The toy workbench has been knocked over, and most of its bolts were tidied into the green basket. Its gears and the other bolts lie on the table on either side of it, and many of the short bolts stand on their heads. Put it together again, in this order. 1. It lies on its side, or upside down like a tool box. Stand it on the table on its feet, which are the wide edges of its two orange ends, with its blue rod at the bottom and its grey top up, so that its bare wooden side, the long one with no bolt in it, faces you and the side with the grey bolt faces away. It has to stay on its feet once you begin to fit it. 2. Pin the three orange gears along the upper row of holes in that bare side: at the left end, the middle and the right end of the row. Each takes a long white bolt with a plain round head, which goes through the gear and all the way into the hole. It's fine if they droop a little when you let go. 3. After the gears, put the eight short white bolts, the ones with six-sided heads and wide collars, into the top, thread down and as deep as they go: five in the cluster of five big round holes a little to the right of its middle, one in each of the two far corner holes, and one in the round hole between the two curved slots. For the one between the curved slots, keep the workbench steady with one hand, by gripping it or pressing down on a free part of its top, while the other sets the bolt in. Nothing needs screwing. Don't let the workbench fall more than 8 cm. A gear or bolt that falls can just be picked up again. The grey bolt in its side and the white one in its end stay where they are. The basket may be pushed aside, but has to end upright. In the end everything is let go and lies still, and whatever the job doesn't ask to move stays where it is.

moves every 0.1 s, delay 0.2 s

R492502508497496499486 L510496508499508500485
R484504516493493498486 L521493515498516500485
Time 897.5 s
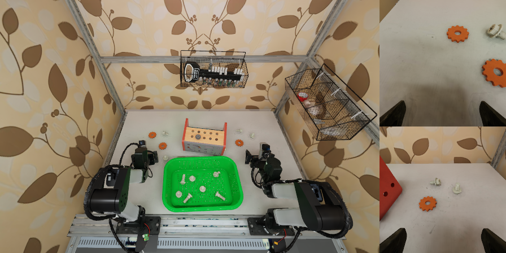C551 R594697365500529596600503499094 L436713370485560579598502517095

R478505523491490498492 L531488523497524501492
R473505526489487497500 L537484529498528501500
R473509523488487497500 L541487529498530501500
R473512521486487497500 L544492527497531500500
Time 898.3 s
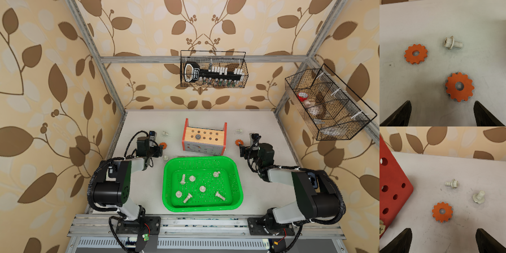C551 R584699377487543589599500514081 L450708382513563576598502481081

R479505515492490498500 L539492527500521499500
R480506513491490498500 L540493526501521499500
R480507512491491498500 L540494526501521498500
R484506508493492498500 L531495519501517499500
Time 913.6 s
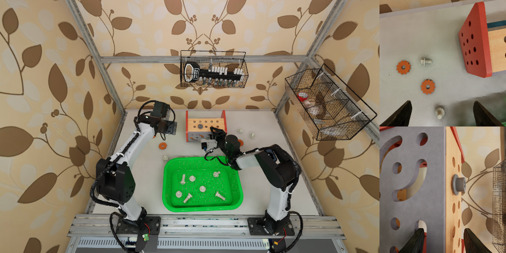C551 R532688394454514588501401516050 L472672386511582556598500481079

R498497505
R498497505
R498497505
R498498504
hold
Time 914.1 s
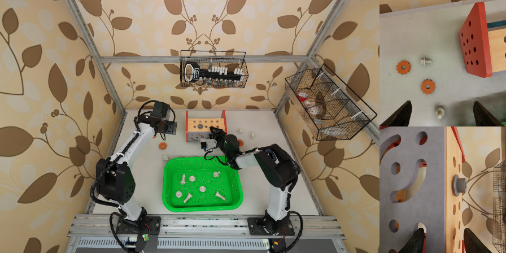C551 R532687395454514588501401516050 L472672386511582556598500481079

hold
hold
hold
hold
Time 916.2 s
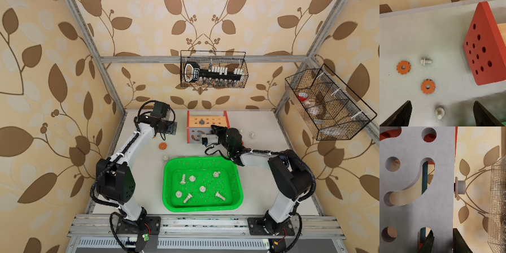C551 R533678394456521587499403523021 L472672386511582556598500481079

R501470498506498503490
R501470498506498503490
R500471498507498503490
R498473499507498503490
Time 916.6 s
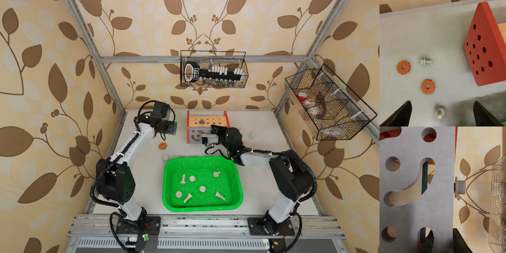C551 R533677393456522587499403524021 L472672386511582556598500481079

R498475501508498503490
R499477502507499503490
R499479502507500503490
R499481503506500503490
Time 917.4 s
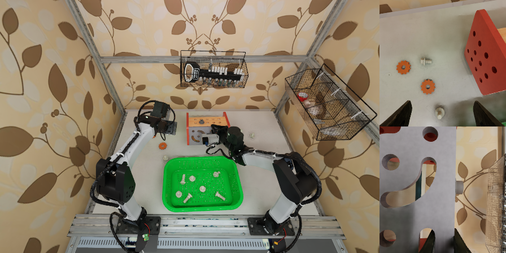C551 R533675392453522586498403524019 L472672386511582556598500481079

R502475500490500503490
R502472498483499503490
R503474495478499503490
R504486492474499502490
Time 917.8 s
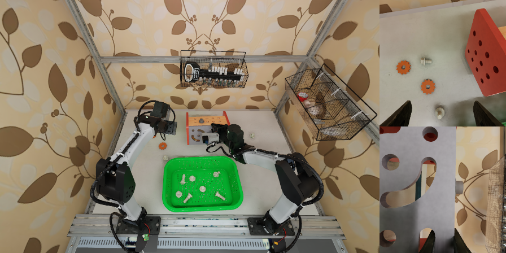C551 R533671393453525585497404527019 L472672386511582556598500481079

R504503489469499500490
R505519486465499498490
R505527484463499497490
R505531484462499497490
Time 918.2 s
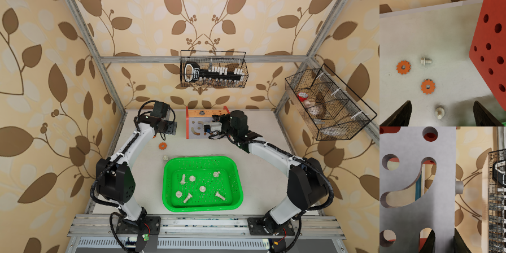C551 R533658394451534580500408540019 L472672386511582556598500481079

R503535486462499497490
R502544487460499496490
R502552485458499496490
R503557490456499495490
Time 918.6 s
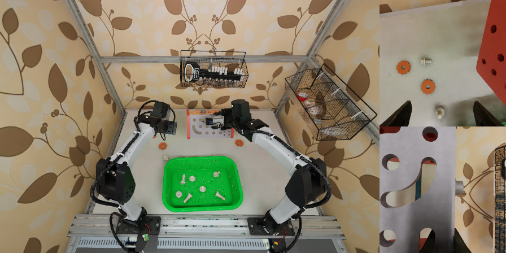C551 R534653393450550571499418558019 L472672386511582556598500481079

R503557495456499496490
R502561501457499496490
R503565499458499496490
R503565490461499497490
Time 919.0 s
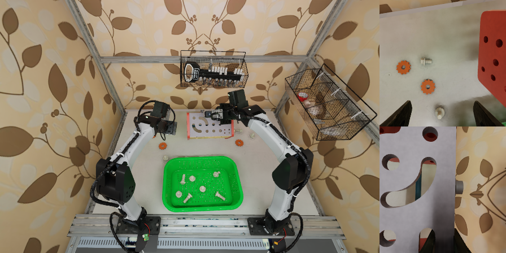C551 R534656398451566557497433575019 L472672386511582556598500481079

R503566480463499497490
R502563472466499497490
R501557471468498498490
R500552473471498499490
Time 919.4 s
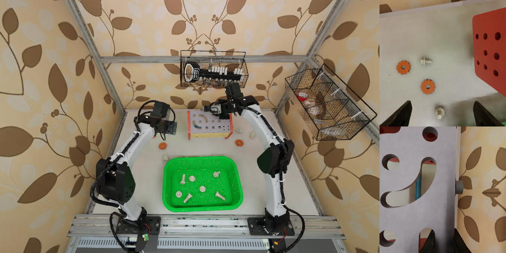C551 R535664407453575547497445584019 L472672386511582556598500481079

R500547473473499500490
R501546471475499500490
R502547469475499500490
R501549469476499500490
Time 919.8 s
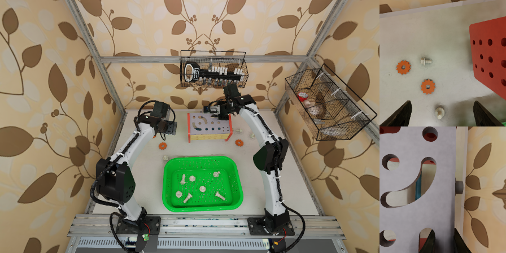C551 R534668407453577543496450586019 L472672386511582556598500481079

R501550470476499500490
R501546470478499500490
R500535471480499500490
R500531472481499501490
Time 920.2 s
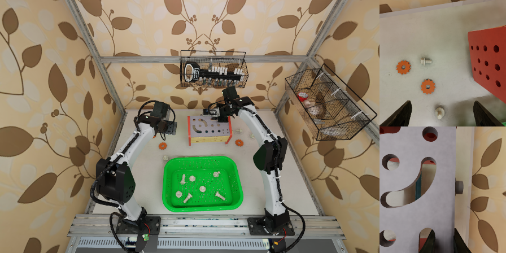C551 R534673407454580539495454588019 L472672386511582556598500481079

R501527470481499500490
R502528469480499500490
R502528468480499500490
R502529468479499500490
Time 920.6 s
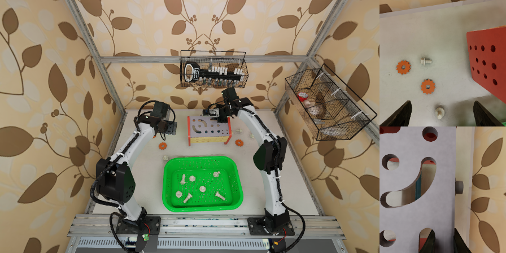C551 R534674408453579540496453588019 L472672386511582556598500481079

R502527469480500500490
R504525471481500499490
R504524472482500498490
R506523474483500497490
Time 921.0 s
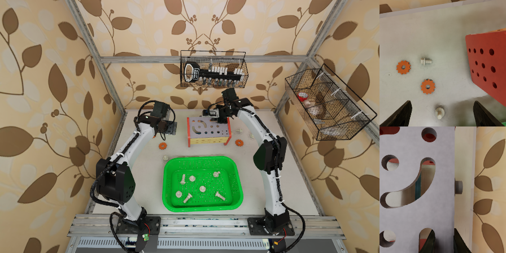C551 R533675407451579537496455589019 L472672386511582556598500481079

R506522476485500496490
R506520480487500496490
R506517485491500496490
R506514488493500495490
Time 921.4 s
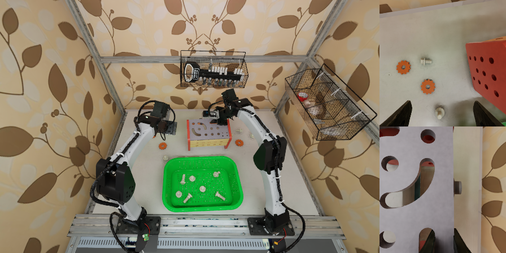C551 R533677403450581531497462592019 L472672386511582556598500481079

R506512492495500495490
R507511493496500495490
R506509497498499495490
R504506501501499496490
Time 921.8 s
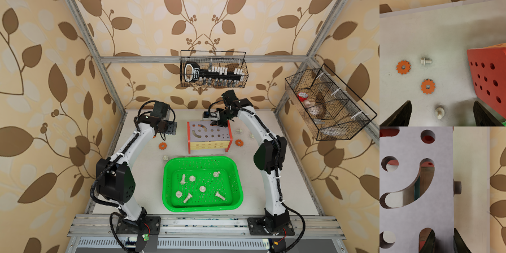C551 R534679400450583526498468595019 L472672386511582556598500481079

R504505502501499496490
R504505503501499496490
R504505503501499497490
R503505503502499497490
R503504504502500497490
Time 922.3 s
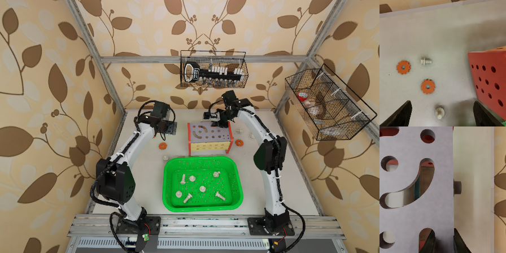C551 R534680399451583525497470595019 L472672386511582556598500481079

R503505504502500497490
R502504503
R502503504501500498520
R502502506501500498520
R502503509501500498517
R498505506497501502500
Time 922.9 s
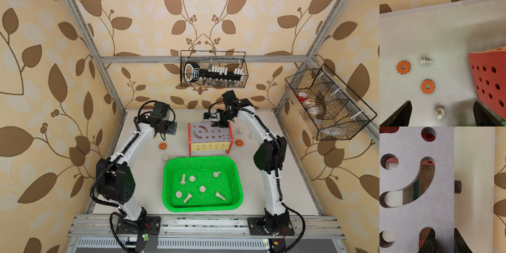C551 R535680400453584526495468595029 L472672386511582556598500481079

R496504504496502504500
R496501503496503505500
R499489500496503505500
R503477497497503506500
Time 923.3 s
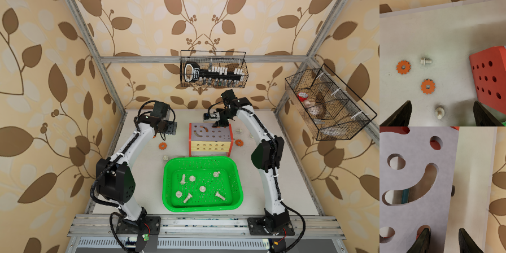C551 R536681402456586527491466594038 L472672386511582556598500481079

R503478497497504506500
R502484497497504506500
R498493497496504506500
R495499496495503506500
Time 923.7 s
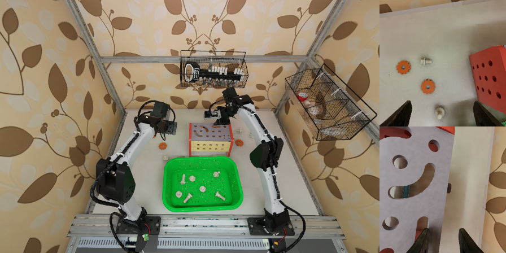C551 R537676402456586527491465593038 L472672386511582556598500481079

R495499497495503506500
R495499497495503506500
R494499497495503506500
R495499498496503505500
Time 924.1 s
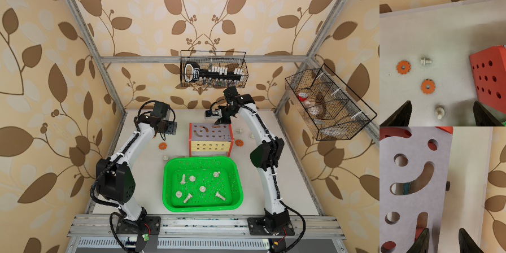C551 R538676402456586527491466594038 L472672386511582556598500481079

R496500499498502504500
R498499500
hold
R500496502
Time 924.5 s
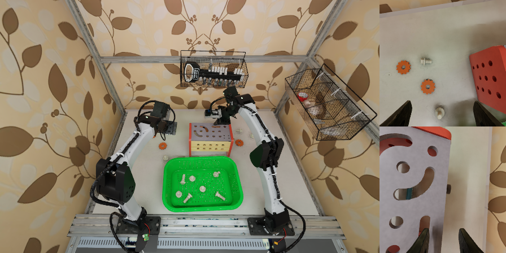C551 R537676401454585525495469595038 L472672386511582556598500481079

R500496502
R500496501
R500497500
R500497500
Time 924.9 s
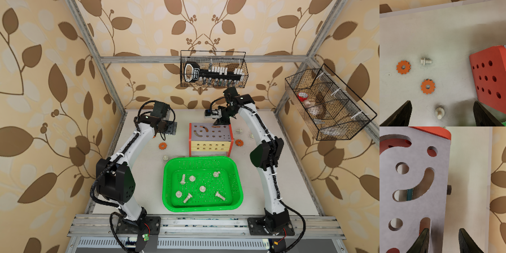C551 R537676401453585525496470595038 L472672386511582556598500481079

R501496499
R500493500
R500493499
R501493499
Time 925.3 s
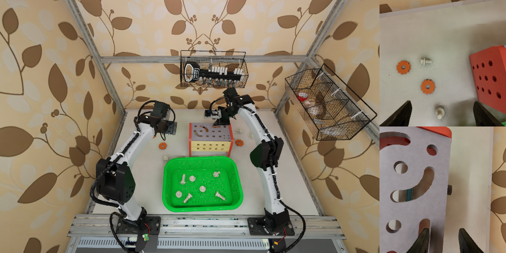C551 R537677402453585524496470595038 L472672386511582556598500481079

R501493499
R501494499
R500496499
hold
R500502500
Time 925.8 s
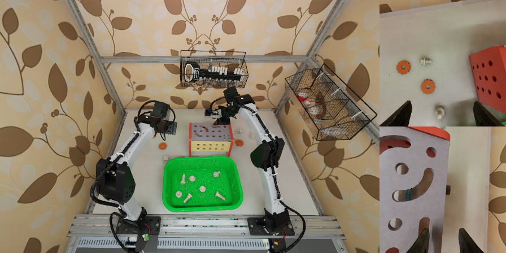C551 R537675402453584526496469595038 L472672386511582556598500481079

R500503500
R500503500
R514500499497505501535 L508504490498508502466
R527497497495510504535 L516508479497515504466
R539492496494514506518 L523511470496522505481
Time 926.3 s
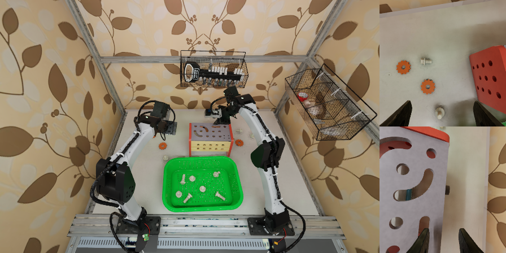C551 R537675401453584526496469595046 L472672386511582556598500481072

R542484498496517508500 L526508465497526505500
R539482499497517509500 L525501464498528504500
R535485498496516510500 L525498464499529503500
R533490497494516510500 L526500463499529503500
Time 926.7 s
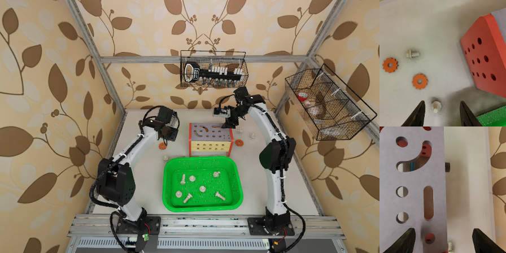C551 R550674400454585527510474596072 L478679378516586548593503463045

R533494496494516511500 L526504462498530503500
R534503494493516511500 L526505461498530503500
R533509493494516511500 L525504462498530503500
R528518494495515510500 L525503462499529502500
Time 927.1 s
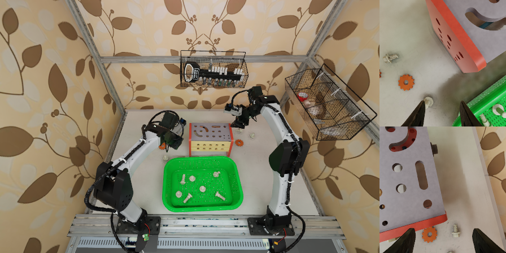C551 R563671398453583531528480594072 L486682368525588539579505439045

R524525495497513510500 L524503462499528501500
R513519500499509508500 L517500470499521500500
R510521502500508508500 L516500471499521500500
R510523503501508507500 L518500470499522500500
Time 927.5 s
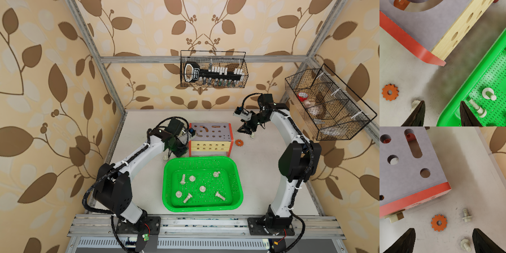C551 R574679393453582532543489590072 L494686358531590529559505420045

R507521500500506506500 L515500473499519500500
R510524500500507506500 L517501470499521499500
R512525501501508507500 L517502469499522499500
R509522500501506506500 L514501472499519499500
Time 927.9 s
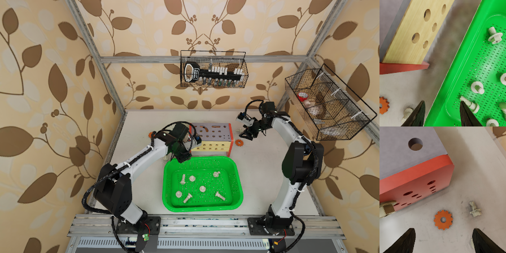C551 R578688392452581534550493587072 L499688352535591522543505410045

R511525500501507506500 L518500470499521498500
R511526502502507506500 L519501469499522498500
R508523500501506506500 L515501473498519498500
R511525500500507506500 L517503470498521498500
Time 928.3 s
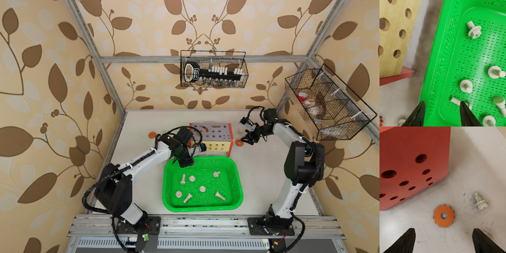C551 R582697389452580536556495583072 L504691344537592514525505403045

R511527501501507507500 L518505469497522498500
R509525500500506506500 L514505472497519499500
R505517501499504505500 L518509469496521499500
R499508505500502504500 L520513467496523499500
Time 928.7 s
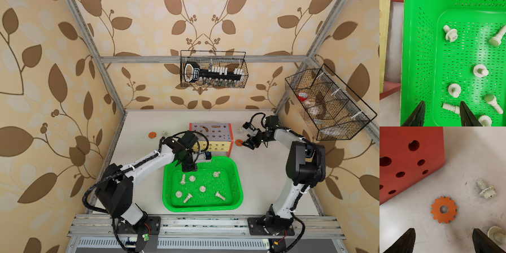C551 R587705387453579539561498579072 L510692337540591507506505400045

R496507504500501504500 L525518464495527499500
R496508502498500504500 L528520463495529498500
R496509500497500504500 L529519468496527497500
R496509499497500504500 L527515474497524496500
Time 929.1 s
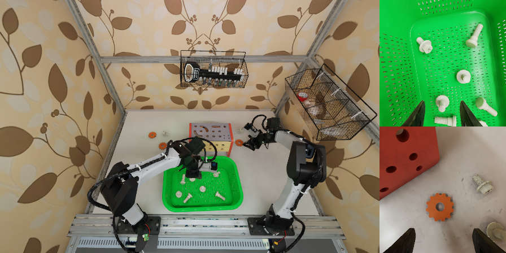C551 R588706388453577542563496577072 L516696328540592496483503401045

R497509499497500503500 L525510479497521495500
R498508499497500502500 L518502487498514495500
R499506500 L517499490498512494500
R500502500 L517497491498511494500
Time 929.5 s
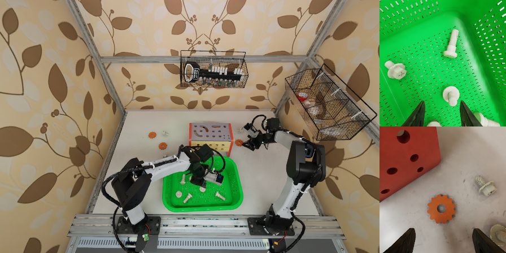C551 R587707388451577541563499578072 L522703320537592484462500408045

L517498490498511495500
R500498501 L516499490497510496500
R500498501 L513498491497509496500
L513497492497508496500
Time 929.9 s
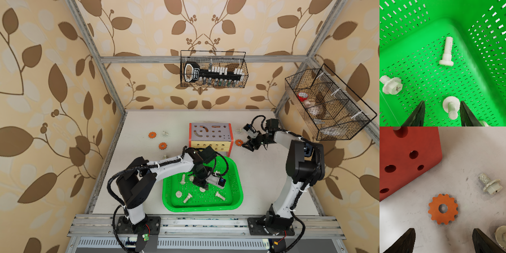C551 R587709388450577540563500577072 L526705318538591481454501411045

L512497492497508496500
L513498491497508496500
L511497492497507497500
L508495494497505497500
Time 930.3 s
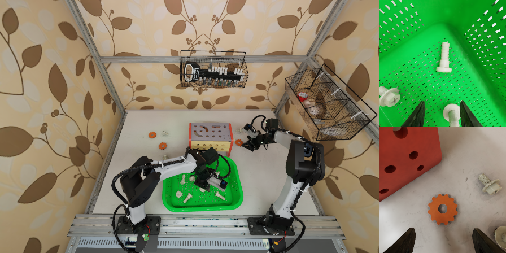C551 R587709388450577540563500577072 L528706317537590478448501414045

L506494495497503497500
L505493496497502497500
L505493496497502497500
L505494495497502498500
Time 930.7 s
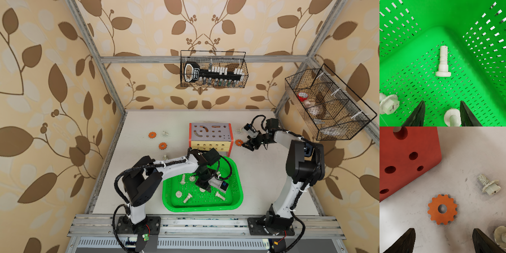C551 R587709388450577540563500577072 L529707316537590477446501416045

L504494496497502498500
L502497496
L499500496
L497502497
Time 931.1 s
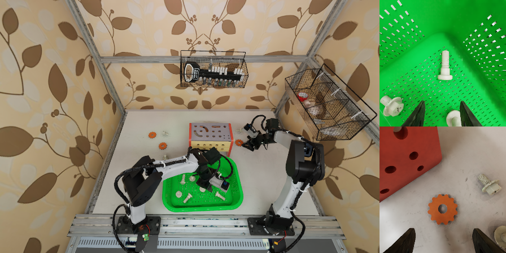C551 R587709388450577540563500577072 L531705316540589476445502417045

L498502499
hold
hold
hold
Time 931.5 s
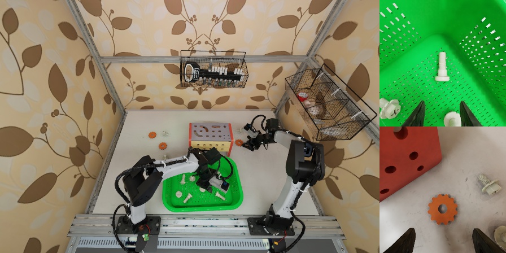C551 R587709388450577540563500577072 L530706315539588474444500417045

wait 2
R494507504 L504508498
R489513507 L507515497
R487517509 L509519495
R489517508 L507517496
R492515507 L505516497
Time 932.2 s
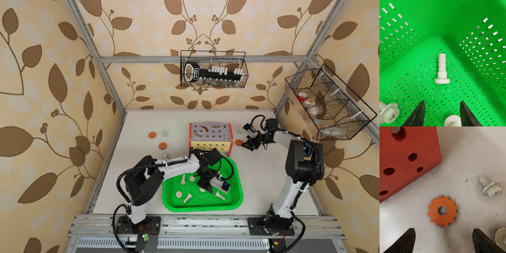C551 R586710389450577540563501577072 L532707314538588473443500418045

R495513507 L504516498
R494514507 L503517498
R494515506 L502517497
R494514505 L501516497
